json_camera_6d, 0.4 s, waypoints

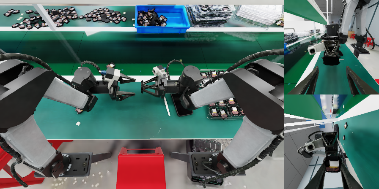R 10 -32 498, -100 0 3, 3 49 87, 35. L -40 -32 492, 100 0 2, 1 90 -44, 66. Camera 562, 1 -42 -91
{"right": {"position": [0.010, -0.032, 0.498], "rotation": [0.010, -0.871, 0.491, 0.027, 0.491, 0.870], "gripper": 0.035}, "left": {"position": [-0.040, -0.032, 0.492], "rotation": [0.014, -0.441, -0.898, 0.011, 0.898, -0.441], "gripper": 0.066}}

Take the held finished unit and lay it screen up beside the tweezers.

{"right": {"position": [0.007, -0.033, 0.489], "rotation": [0.000, -0.895, 0.447, -0.002, 0.447, 0.895], "gripper": 0.000}, "left": {"position": [-0.040, -0.032, 0.493], "rotation": [0.014, -0.442, -0.897, 0.011, 0.897, -0.442], "gripper": 0.067}}
